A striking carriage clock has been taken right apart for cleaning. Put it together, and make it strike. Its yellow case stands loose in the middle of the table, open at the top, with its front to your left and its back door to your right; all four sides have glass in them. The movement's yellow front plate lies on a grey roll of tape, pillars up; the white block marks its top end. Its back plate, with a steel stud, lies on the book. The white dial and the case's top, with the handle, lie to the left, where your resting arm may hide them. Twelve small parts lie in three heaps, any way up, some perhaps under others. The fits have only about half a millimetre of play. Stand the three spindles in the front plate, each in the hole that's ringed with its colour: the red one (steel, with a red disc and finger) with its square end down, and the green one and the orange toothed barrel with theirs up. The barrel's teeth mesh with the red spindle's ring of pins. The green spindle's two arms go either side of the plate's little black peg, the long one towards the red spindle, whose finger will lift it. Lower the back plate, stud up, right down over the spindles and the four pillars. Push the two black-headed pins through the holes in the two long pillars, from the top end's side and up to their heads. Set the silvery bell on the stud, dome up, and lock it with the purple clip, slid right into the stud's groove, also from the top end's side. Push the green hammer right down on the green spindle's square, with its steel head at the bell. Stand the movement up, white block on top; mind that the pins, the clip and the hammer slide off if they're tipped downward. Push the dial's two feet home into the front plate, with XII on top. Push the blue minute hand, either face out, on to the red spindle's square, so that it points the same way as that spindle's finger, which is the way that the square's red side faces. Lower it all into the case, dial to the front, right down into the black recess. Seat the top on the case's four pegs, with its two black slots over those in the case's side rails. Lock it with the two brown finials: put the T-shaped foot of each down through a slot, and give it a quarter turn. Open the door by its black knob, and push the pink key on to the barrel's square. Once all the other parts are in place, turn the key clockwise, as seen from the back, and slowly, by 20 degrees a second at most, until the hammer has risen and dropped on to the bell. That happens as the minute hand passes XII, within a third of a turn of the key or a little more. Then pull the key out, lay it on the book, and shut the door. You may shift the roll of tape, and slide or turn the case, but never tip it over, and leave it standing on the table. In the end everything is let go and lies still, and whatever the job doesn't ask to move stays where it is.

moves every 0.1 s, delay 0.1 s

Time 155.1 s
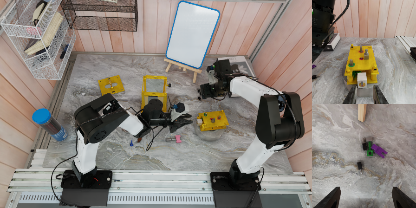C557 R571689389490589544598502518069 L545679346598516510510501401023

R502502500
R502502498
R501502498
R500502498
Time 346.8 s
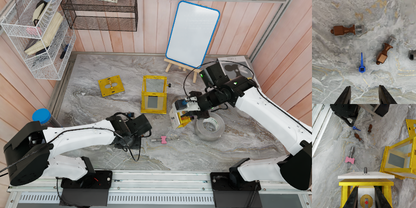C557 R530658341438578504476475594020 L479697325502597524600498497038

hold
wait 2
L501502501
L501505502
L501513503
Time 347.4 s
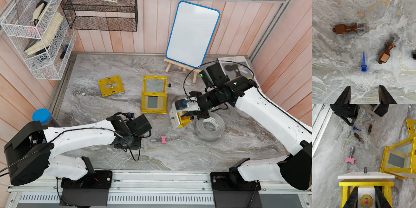C557 R530658341438578504476475594020 L478698324501597523600499497038

L502520505
L504522508
L506520510502501497500
L509514511503501496500
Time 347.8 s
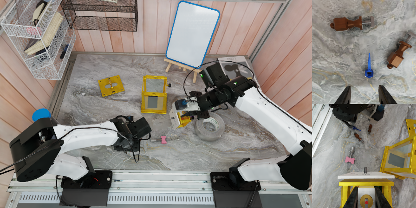C557 R530658341438578504476475594020 L477704324498598521600503498038

L509510510503501496500
L508506509503501496500
L506504507502501497500
L505502506502501497500
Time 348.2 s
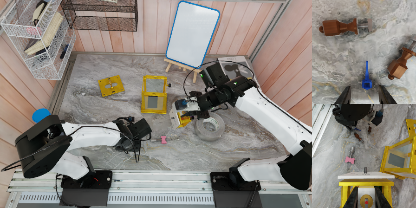C557 R530658341438578504476475594020 L478708325500597522600501497038

L503502505
L502502504
L502502503
L502502503501500499476
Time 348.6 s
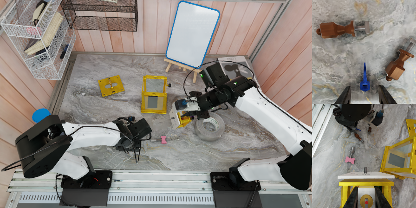C557 R530658341438578504476475594020 L478708326501597523600500497038

L502502503500500499476
L502502502500500499487
L502502501
L502502500
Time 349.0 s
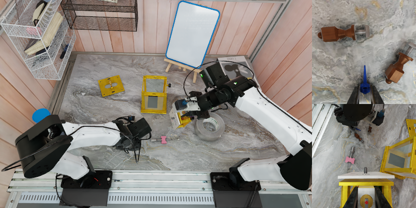C557 R530658341438578504476475594020 L478708327501597524600500497015

L502502500
L502502499
L502502499
L502502499
L502502499
L502502499
L502502499499500499485
L502502499499500499485
L502502499499500499489
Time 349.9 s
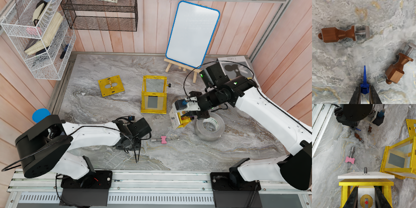C557 R530658341438578504476475594020 L478708327501597525600500497012

L502502499499501499489
L502502499499501499489
L502502499
L502502499
L502502499
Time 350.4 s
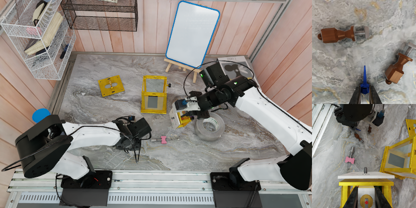C557 R530658341438578504476475594020 L478708327501597525600500496012

L502502498
L502502498
L502502498
L502502498
L502502498
L502502498
L502502498
L502502498
L501502498
L501502498
L502499498
L502495498
L501486498
L501477498
L510465503502494489490
L520456508505489478490
L534450513508480460490
L544449516508473447490
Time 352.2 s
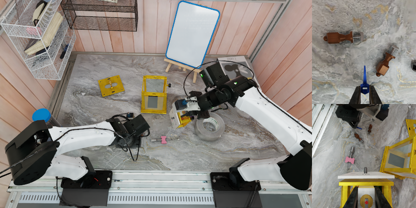C557 R530658341438578504476475594020 L481700328511595528599488501012

L552449518506472437490
L558447521504474431490
L560443523503480430490
L560437524503485431490
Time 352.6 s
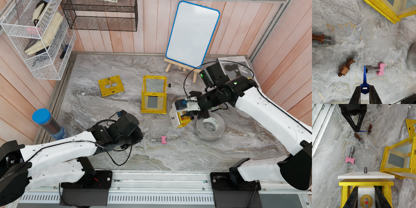C557 R530658341438578504476475594020 L493690332553573543570433526012

L555434522503491437490
L550433520505495443490
L541435517506498451490
L535437514506500457490
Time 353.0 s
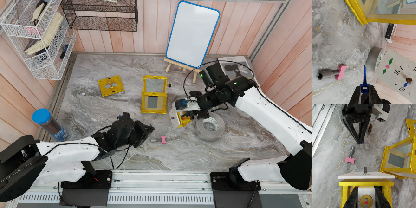C557 R530658341438578504476475594020 L504685337573547549534412534012

L529439511507501462490
L525444508507502466490
L523455505506503472490
L523464502506504478490
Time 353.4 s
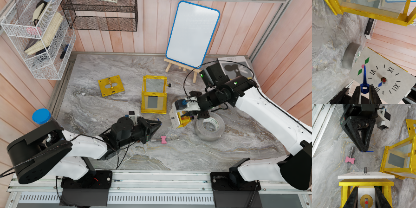C557 R530658341438578504476475594020 L511678340582525551508406533012

L520469500506504483490
L517470500506503486490
L515469499506503488490
L513471499505503489490
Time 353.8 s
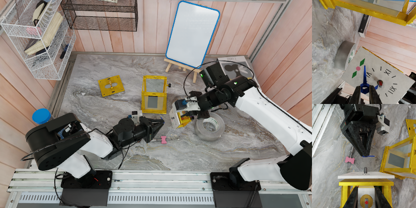C557 R530658341438578504476475594020 L514677341585518551500405533012

L511473499504503491490
L511475499504503492490
L511476499504503492490
L510476499504503492490
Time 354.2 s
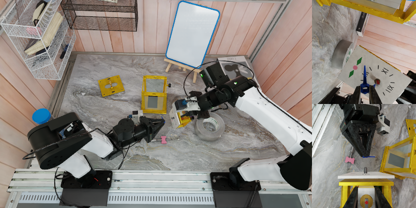C557 R530658341438578504476475594020 L514676342585516551498405532012

L509479499504503493490
L506486498502502496490
L503493498
L501497499
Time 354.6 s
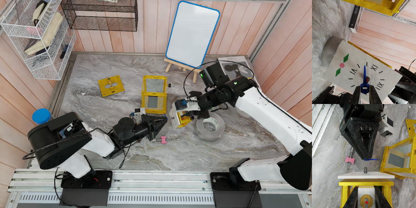C557 R530658341438578504476475594020 L517671341587509549493405529012

hold
hold
hold
hold
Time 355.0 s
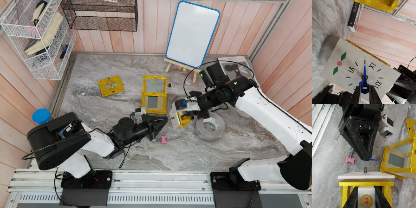C557 R530658341438578504476475594020 L517670341587508549493405529012

hold
L500502501
L500502500
L499501500
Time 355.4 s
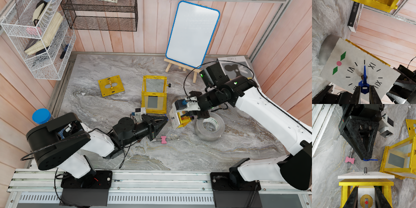C557 R530658341438578504476475594020 L517670341587509549493405529012

L499501500
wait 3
L501502500
L502502500
L504502501
L507502501
L508502501
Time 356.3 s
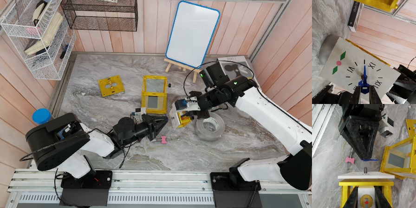C557 R530658341438578504476475594020 L518670341587508548493405529012

L507502501
L503502502
L502503502
L501504502
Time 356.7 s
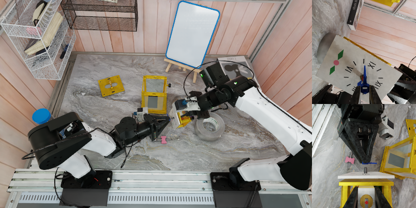C557 R530658341438578504476475594020 L519669341588508547493405529012

L501504502
L501503502
L501502502
hold
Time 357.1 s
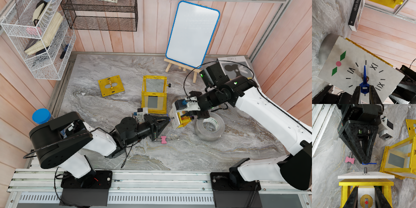C557 R530658341438578504476475594020 L519670341587509548494405530012

hold
hold
hold
hold
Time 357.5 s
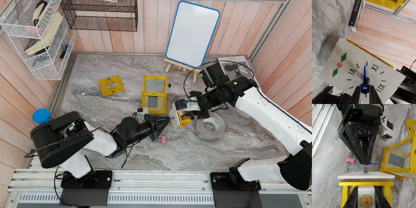C557 R530658341438578504476475594020 L519670342587509549494405530012

L499498502
L498497503
L498498503
L499498502
L499499501
L499499502
L498499502
L498499502
L498499501
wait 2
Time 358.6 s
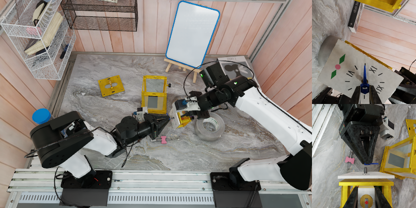C557 R530658341438578504476475594020 L519670342587509549493405529012

hold
L501499498
L502499496
L504499497
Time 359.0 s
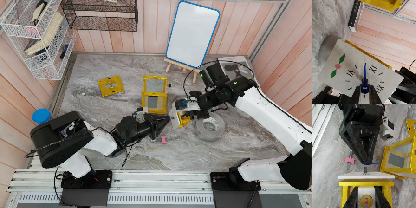C557 R530658341438578504476475594020 L519670342587509549493405530012

L505499498
L506499498
L507500498
L506502499
L505503500
L504504500
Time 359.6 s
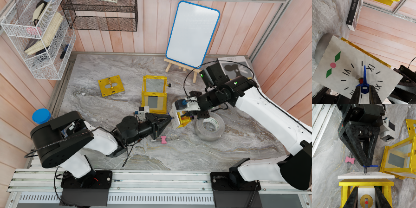C557 R530658341438578504476475594020 L521669342588508548493405529012

L503504500
L503504499
L503504499
L503504499
L503504499
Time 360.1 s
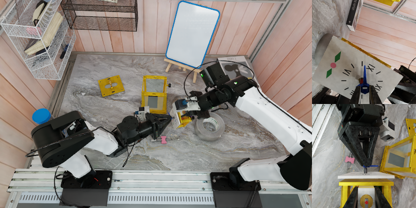C557 R530658341438578505476476594020 L521669342587508548493405529012

L501503499
L501502499
hold
R498499500
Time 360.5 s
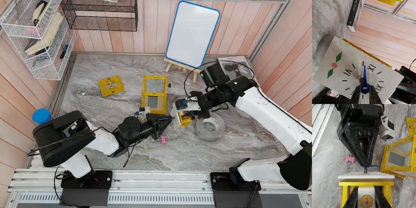C557 R531658341438578505476476594020 L521670342587508549493405529012

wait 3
L498501500
L496501502
L493501501
L491501500
L491502499
L490502498
L490501498
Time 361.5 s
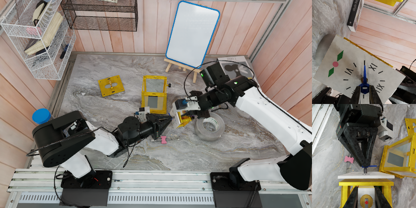C557 R530658341437578505476474594020 L521670342587509549493405529012

L491500498
R501501498 L492500499
R502501499 L493501500
R502501499 L492501500
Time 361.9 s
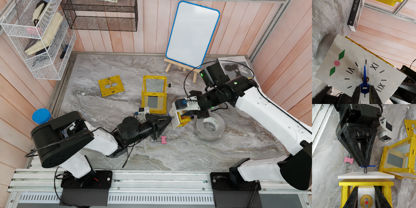C557 R530658341437578505476474594020 L520670342587509548494405530012

R502501499 L494500500
R502501499 L496498500
R502501499
R501501499
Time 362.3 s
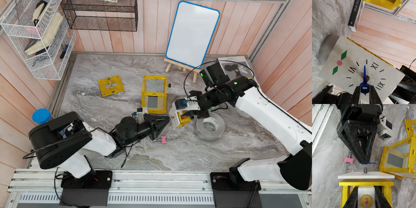C557 R530658341437578505476474594020 L519670342587509548493405530012

R502501499
R501501499
hold
hold
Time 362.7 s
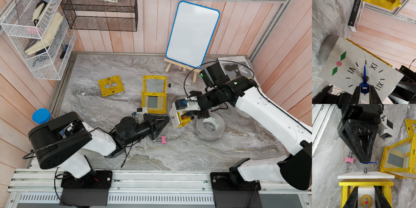C557 R530658341437578505476475594020 L519670342587509548494405530012

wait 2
L502499500
L504499499
L504499499
L504499500
L503499500
L504499500
L504499500
L504499500
L503499500
L503499501
L502499502
L502500502
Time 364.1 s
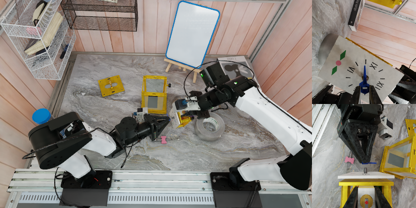C557 R530658341437578505476475594020 L519670341587509548493405530012

hold
hold
hold
hold
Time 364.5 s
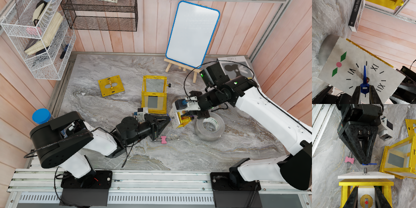C557 R530658341437578505476475594020 L520670342587509549493405530012

hold
L499498502
L498499504
L498499503
L498500502
L498500502
L498500502
L498500502
L498500502
L498500501
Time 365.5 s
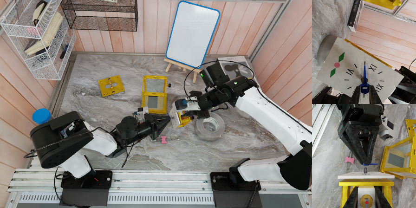C557 R530658341437578505476475594020 L519670342587509549493405529012

hold
hold
hold
hold
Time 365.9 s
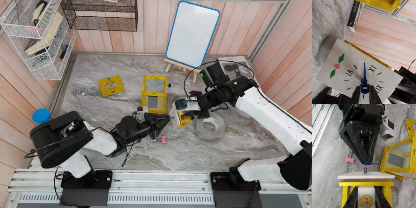C557 R530658341437578505476475594020 L519670342587509549493405530012

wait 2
L501501498
L502501497
L503500497
L504500499
L506500499
L508500499
L507501500
L506503500
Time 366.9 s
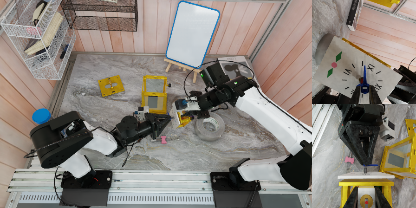C557 R530658341437578505476475594020 L520669342588508548493405529012

L504505500
L504505500
L503504500
L503504500
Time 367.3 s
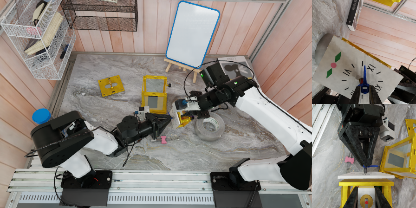C557 R530658341438578505476475594020 L521669342587508548493405529012

L503503500
L503503500
L503502500
L502502500
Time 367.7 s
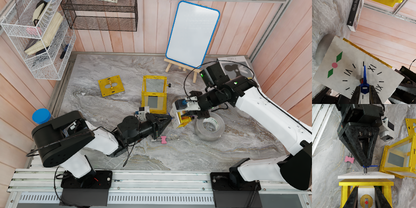C557 R530658341438578505476475594020 L521670342587509549493405529012

L502501500
hold
hold
hold
